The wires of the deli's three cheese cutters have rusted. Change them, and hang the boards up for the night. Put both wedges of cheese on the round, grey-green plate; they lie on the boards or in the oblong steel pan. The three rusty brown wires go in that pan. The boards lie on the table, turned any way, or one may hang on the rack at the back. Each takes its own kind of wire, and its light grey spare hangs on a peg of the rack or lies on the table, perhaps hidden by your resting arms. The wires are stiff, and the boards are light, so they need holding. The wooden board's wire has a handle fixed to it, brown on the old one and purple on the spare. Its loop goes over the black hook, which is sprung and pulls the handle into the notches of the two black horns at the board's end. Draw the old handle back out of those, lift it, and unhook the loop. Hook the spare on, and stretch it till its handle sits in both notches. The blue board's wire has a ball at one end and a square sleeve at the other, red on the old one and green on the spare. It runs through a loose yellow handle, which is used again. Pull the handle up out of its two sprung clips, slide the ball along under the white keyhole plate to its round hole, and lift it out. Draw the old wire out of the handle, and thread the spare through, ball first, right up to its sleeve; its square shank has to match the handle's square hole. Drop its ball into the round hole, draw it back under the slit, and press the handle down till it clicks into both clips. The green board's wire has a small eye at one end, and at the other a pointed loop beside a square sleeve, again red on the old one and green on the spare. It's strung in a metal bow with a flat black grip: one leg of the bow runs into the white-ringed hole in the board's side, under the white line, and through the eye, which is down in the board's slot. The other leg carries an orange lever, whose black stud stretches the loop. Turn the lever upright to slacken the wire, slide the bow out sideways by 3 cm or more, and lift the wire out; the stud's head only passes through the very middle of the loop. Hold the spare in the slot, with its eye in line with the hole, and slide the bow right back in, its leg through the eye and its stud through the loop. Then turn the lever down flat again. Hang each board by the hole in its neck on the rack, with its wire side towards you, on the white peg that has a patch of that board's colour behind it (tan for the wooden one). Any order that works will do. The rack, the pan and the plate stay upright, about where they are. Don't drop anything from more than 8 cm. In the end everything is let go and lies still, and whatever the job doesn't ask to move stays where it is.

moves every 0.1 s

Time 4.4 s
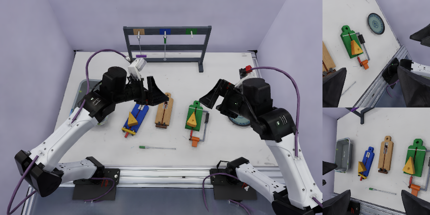C563 R540667339458556571580560500086 L497668348582540542557437448086

R498515502499498494484 L496507513504496502488
R495530503497497488483 L491515525509491504488
R495536504497496486488 L490518530511489505491
R494539506498496483500 L487520539514487506500
R496540511499497482500 L485515546518485506500
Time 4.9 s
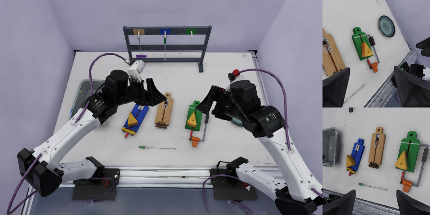C563 R538678338462566564587549500070 L495675353576542550565442450074

R496535512501497483500 L486510545518486505500
R497536512501496482500 L486512547519486505500
R497536513502496482500 L485510548520485506500
R497533512502497483500 L486508545519486505500
R496536512501496482500 L484509546520485505500
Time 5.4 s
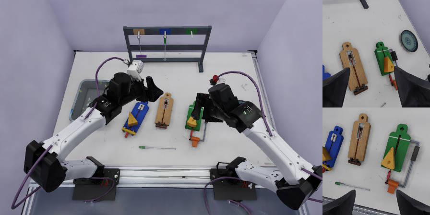C563 R536695339473578557595530505070 L491684367564539567576455453074

R496536512502496482500 L483507548521485505500
R496533512502497484500 L483505545520486505500
R496537512502497483500 L483505546520485505500
R496537513502497483500 L483504547521484505500
R496535513502497484500 L483502544520485505500
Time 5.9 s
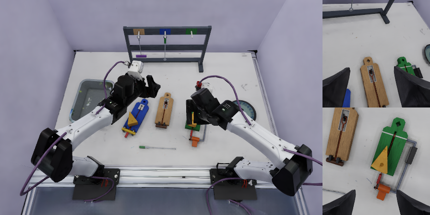C563 R534710341486584552599510510070 L487693380550532580586469459074

R498536514502497488500 L481504545520484505500
R499535516504499492500 L479503546521484506500
R500529516504499495500 L480499542521485505500
R499517514505500497500 L479502543521484505500
R499505512505500499500 L479501544522483505500
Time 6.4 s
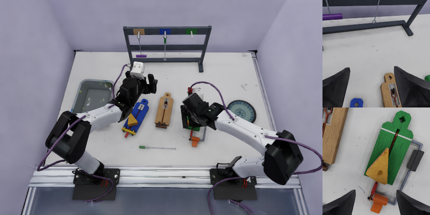C563 R533722344492586550599501514070 L483702394535522591593482468074

R500498510505501499500 L480497540521485504500
R502498507504501499500 L478499541521484505500
R503499505503501498500 L477495542522483505500
R503499504503501498500 L479490539522484504500
R504500503502501498500 L479489542522484504500
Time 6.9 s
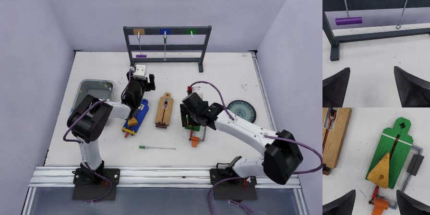C563 R533722345491585552599502514070 L479712406521512597598494480074

R503500502 L480484540523485503500
R502501501 L480481539523485502500
L483482528518488501500
L486479524515491501500
L488474522513493500500
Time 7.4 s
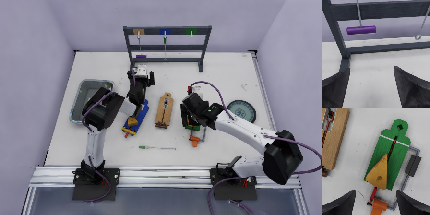C563 R534722346493584553599500513070 L476716417509498600600501491074

L490475524511494499500
L490482521508495500500
L491488517506496500500
L492491515505496501500
L492491515505497501500
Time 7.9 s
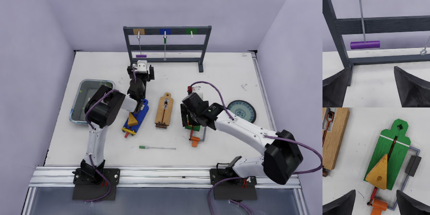C563 R534722346493584553599500513070 L475712423505491599600501495074

L492490515505497500500
L492490514505497500500
L493490511504497500500
L494491508504498500500
L494491506503498500500
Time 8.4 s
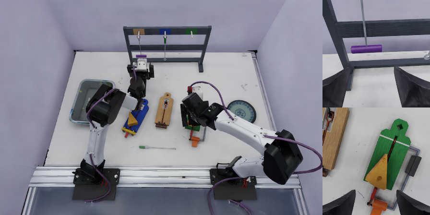C563 R534722346493584553599500513070 L474712426504489599600501496074

L494492506503498500500
L494492506503498500500
L494492506503498500500
L494493505503498500500
L496495503
L498497501
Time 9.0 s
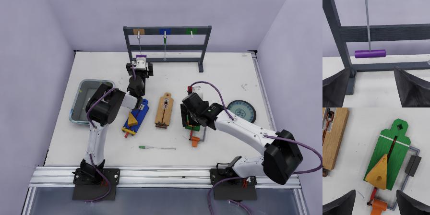C563 R534722346493584553599500513070 L473710427502487599600502498074

hold
hold
hold
hold
hold
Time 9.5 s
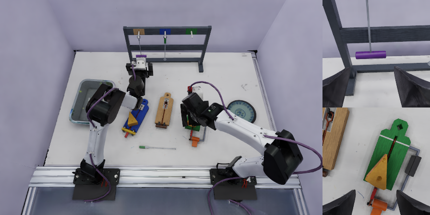C563 R534722346493584553599500513070 L473710427502486599600501498074

hold
R499508503 L500500507
R498515506500502500500 L499499513
R497520508 L498499517499500499500
R496516508 L497503515
R495511508502501502500 L499507512496501500500
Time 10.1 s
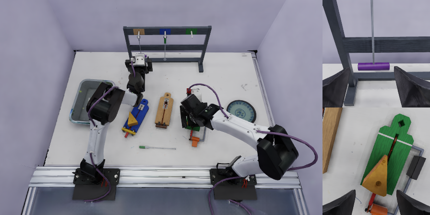C563 R534728347496586551599498512070 L471706432500483599600500500074

R495506508503501503500 L502510509496502500500
R495506508502501502500 L504510507496502500500
R496507507 L504509507496502500500
R496508506 L504508507496502500500
R497507505 L503506507496503500500
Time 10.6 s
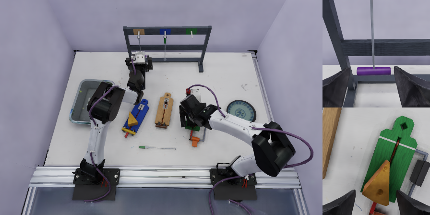C563 R534732349495585552599499511070 L472707435499484599600500501074

R497506504 L503507506496503500500
R497503504 L503509504496503500500
R497500503 L504509502497503500500
R497499502 L505509501497503500500
R498499502 L505509500497503500500
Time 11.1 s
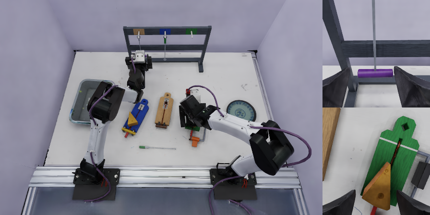C563 R533733349495585553599499511070 L471707436499484599600501501074

R498499501 L505507500497503500500
R499499501 L504505500497503500500
L503504500498502499500
L502502500
hold
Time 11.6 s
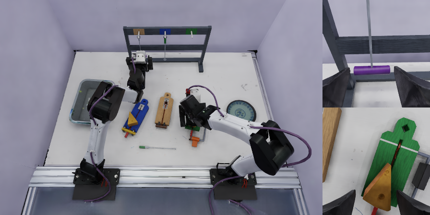C563 R533733350495584553599499511070 L472709436501487599600501499074

hold
hold
hold
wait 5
R500500500500500500460 L499499500500500500460
R500500500501500500460 L499499500500500500460
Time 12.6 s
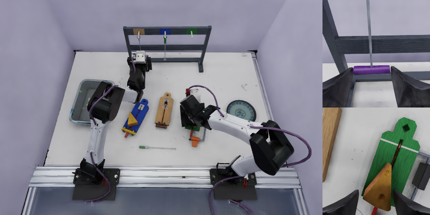C563 R533733350495585553599500511050 L473709436502487599600500498059

R500500500501500500460 L499499500500500500460
R500500500500500500460 L499499500500500500460
R500500500500500500460 L499499500500500500460
R500500500500500500460 L499499500500500500460
R501485500 L500497499
R503470500 L500495498
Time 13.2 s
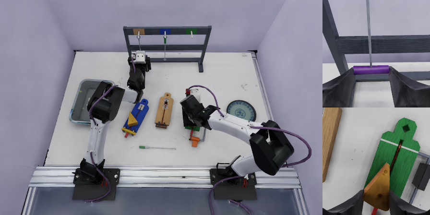C563 R533733349495585553599499511041 L472709436501487599600500499055

R503461500 L500494498
R515460506501502501490 L500494494
R528468511501504501490 L500493490
R541480510500505500490 L500493487
R544489510499505499490 L500493484
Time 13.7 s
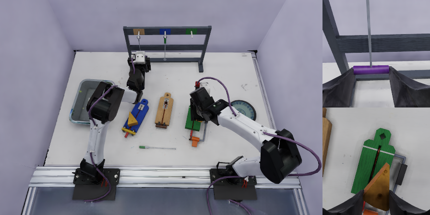C563 R543723353498584555600500504041 L472709435502488599600501498055

R542494509499503500490 L500493483
R542500507498502499490 L501492483
R531502504 L501493486
R529501506499499500490 L500493484
R529499508501500501490 L500492482
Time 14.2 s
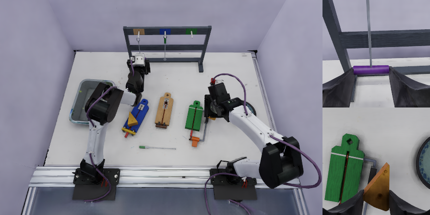C563 R559724355503585552600499497041 L471710431503489599600501497055

R537499512501502501490 L499491479
R528497511 L502485482503498499490
R527496513503500501490 L503479476504499498490
R528497513503499501490 L503477470503499497490
R536499515502501501490 L501479462502498497490
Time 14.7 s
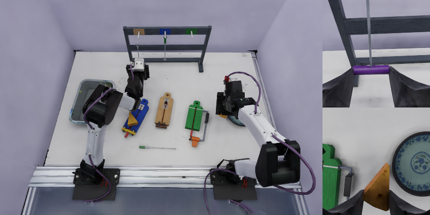C563 R573724357506585552599499490041 L470712424502494600600503498055

R529500513 L502478470503498497490
R528501514501500501490 L500482473499497495490
R528501516501499501490 L496489475494496494490
R535499519502501501490 L492496472489496494490
R529495519503501501490 L495498477491496495490
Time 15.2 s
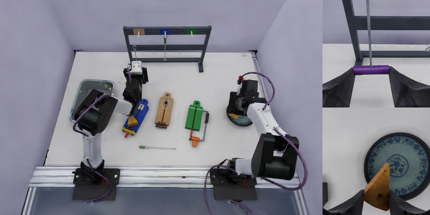C563 R588728358510587548598498482041 L468708415499498600600499501055

R518504520505499501490 L495505477487496495490
R510515521506497501490 L495514475482495495490
R507517519506497501490 L495517476482496497490
R504521512504498501490 L494514474480495496490
R500517510504498500490 L493516473478495495490
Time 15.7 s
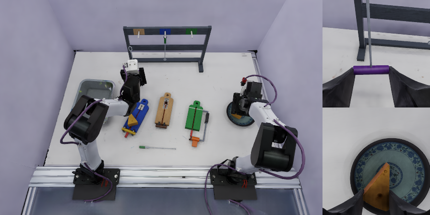C563 R593734360510587549598499482041 L466709410495513599600494505055

R499508512505498500490 L492522471474494495490
R499503511504498500490 L492520472473493494490
R498499510503498501490 L492517475473493494490
R498498508502498501490 L492516476473492494490
R498499506 L492517475472493494490
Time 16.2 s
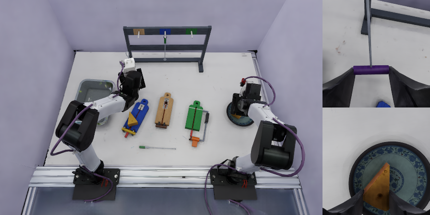C563 R593736362510585551598499482041 L464715402491542590599491514055

R498499506 L490518475472493493490
R498498506 L488518476471493493490
R498497505 L489518476471493493490
R499498504 L492519477471493494490
R499498504 L493524477470494495490
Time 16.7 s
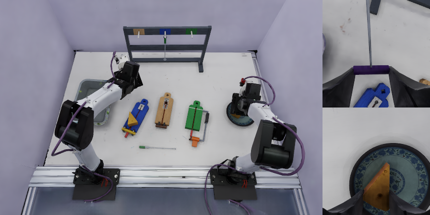C563 R593737363509585552599499484041 L460717398490569572596487526055

R499498503 L493530477468494495490
R500498502 L492531476467494495490
R500498501 L493527478467494495490
R500498501 L495524479468495495490
R500498501 L496522480468495495490
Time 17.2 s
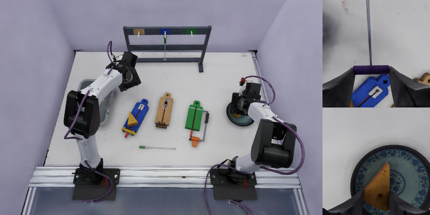C563 R592737363508585552599500484041 L458724396492589546593490537055

L497522480468495495490
L497522484467495495490
L498522487467495495490
L499526485473496496490
L499529479479498498490
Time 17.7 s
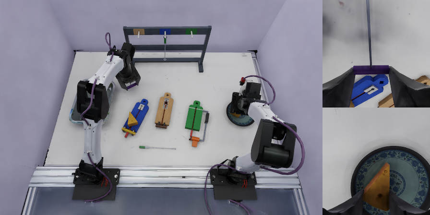C563 R592736364508585553599500484041 L458730399496598519589495545055

L498528474484499500490
L500523480489500501490
L499524484491500502490
L498523485491500502490
L498523487492500502490
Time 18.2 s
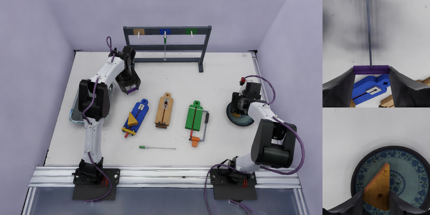C563 R592736363508585552599500484041 L458735396497599512589497545055

L498522489494500502490
L498521489494500502490
L498522489495500502490
L498520490495500502490
L498518490495500502490
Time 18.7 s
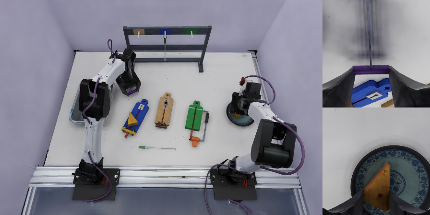C563 R592736363508585552599500484041 L458738395497599511589497545055

L498514491495500502490
L498513491495500502490
L498513490494500502490
L498513490494500502490
L498512490495500502490
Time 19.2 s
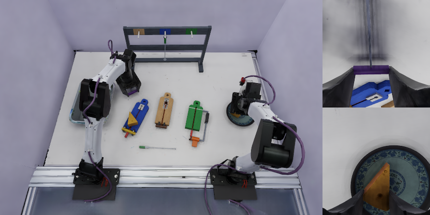C563 R592736363508585552599500484041 L458740396497599511589498545055

L498509490495500502490
L498505491496500501490
L499503494
L499502495
L499501496
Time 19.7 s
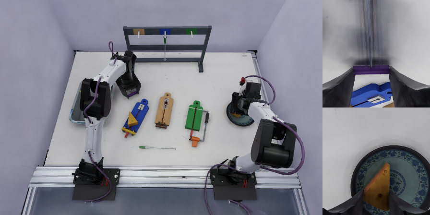C563 R592736363508585552599500484041 L458742394496600508589500545055

L500501497
hold
hold
hold
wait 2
R500500500501501500514 L500500500500500500519
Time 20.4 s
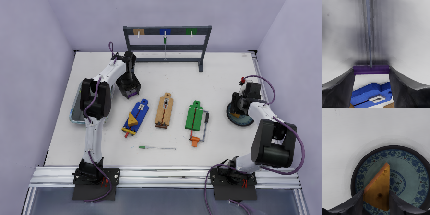C563 R592736363508585552599500484041 L458742393496600507589501545055

R501500500501501500513 L500500500500500500519
R501500500501500500512 L500500500500500500518
hold
hold
hold
hold
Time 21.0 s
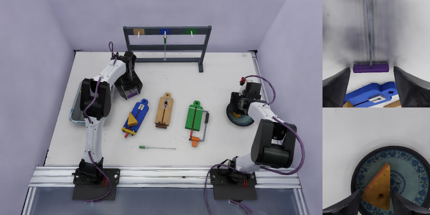C563 R592736364508585553599500484053 L458742393496600507589501545073

R497482493 L500483499
R493465487 L501466498
R479464484 L496456494501502500500
R466471485500500500500 L491450494504504500500
R456487484 L486450488504506500500
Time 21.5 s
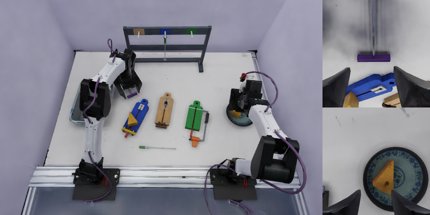C563 R586724363508580559599500486053 L457736391495600504589503545073

R453500481495501501500 L478450484506509500500
R457505481495503501500 L471453481506512500500
R459506482496504500500 L466460479506513501500
R473508485496505499500 L474469487506512501500
R474509484496505499500 L475475487507513501500
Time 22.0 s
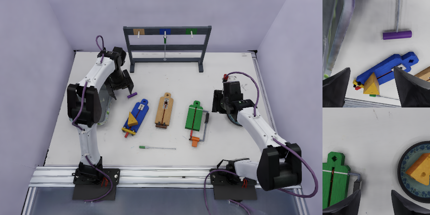C563 R567721360504580560600502491053 L448725383495600505593503537073

R473508485497506498500 L474480486507514500500
R466507484497505498500 L468481482508515500500
R473507486497504498500 L474479491509513500500
R475506488498505498500 L475483494511514499500
R474504491498506497500 L477490495511515500500
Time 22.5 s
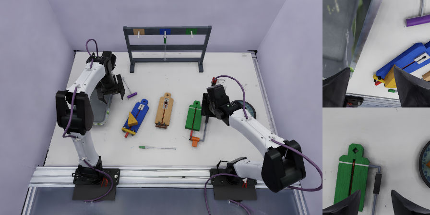C563 R554722357503579561600503491053 L438723375495600507597503525073

R466503491499505497500 L472499488510516500500
R472502494499504497500 L477496494510513500500
R474501495500505497500 L487491505510510499500
R474500495500506496500 L496487514511507499500
R466500495500505496500 L500487515509506499500
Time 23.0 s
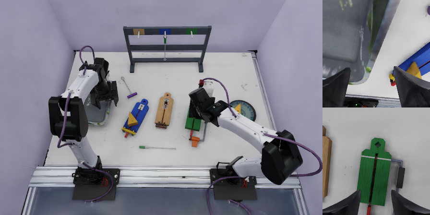C563 R539721355502579562600504492053 L431726370495600509599504516073

R473501495500504496500 L500487512508504499500
R476502495500505496500 L500487510508504499500
R476501494501505495500 L500488510507502499500
R467500494501504495500 L500489508506501499500
R473501494501503495500 L499494505503500499500
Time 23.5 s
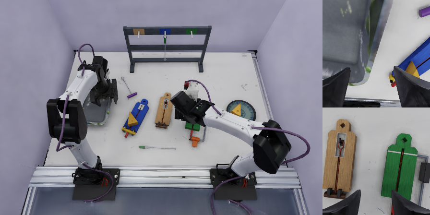C563 R523719353501577563600505493053 L431723372497599515599502512073

R475502495501504495500 L499498503
R477502495501505494500 L499499503
R468501494502504494500 L500499502
R475502494501503494500
R477503494501503494500
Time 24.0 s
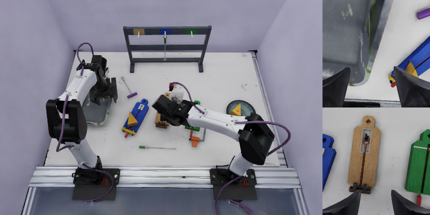C563 R509718351500576565600506494053 L431722373497599516599501513073

R478503495502504493500 L500502499
R469501495503503493500 L500502499
R476503494502502493500 L500502499
R477504493502502493500 L500502499
R479504495502503492500 L500502499
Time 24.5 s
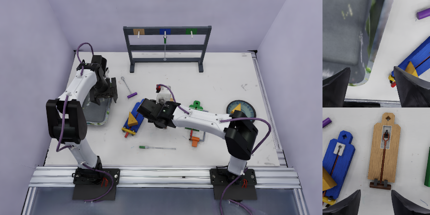C563 R496717350499575566600507494053 L431722373497599516599501513073

R470502495503503492500 L500502499
R477504494502502492500 L500502499
R479506492502502491500 L500502499
R481505493503502491500 L500502499
R472503495504502491500 L500502499
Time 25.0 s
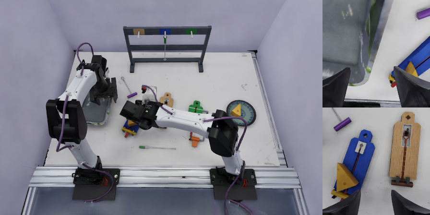C563 R480715349499574568600507493053 L431722373497599516599501513073

R480505494503502491500 L500502499
R481507493503502491500 L500502499
R484507494503502490500
R481505496504502491500
R482506495503501490500
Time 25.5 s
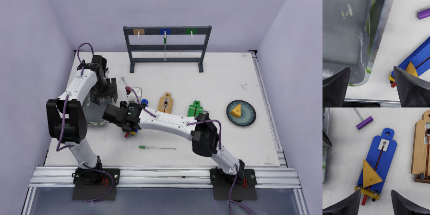C563 R465713348498572570599509494053 L431722373497599516599501513073

R496509495502501489500
R505515499502501489500
R511520502502502489500
R509522505503502490500
R508525506503502490500
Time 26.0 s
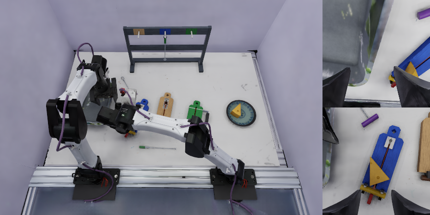C563 R462714347499572570600508494053 L431722373497599516599501513073

R507525506502501491500
R506522507503501492500
R506520507503501493500
R506523507502501492500
R508524506502501491500
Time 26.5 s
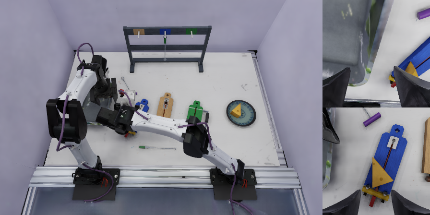C563 R460717348498571570599508494053 L431722373497599516599501513073

R510523505502501490500
R511519505502501490500
R511516505502501491500
R511516505502501491500
R511516504502501491500
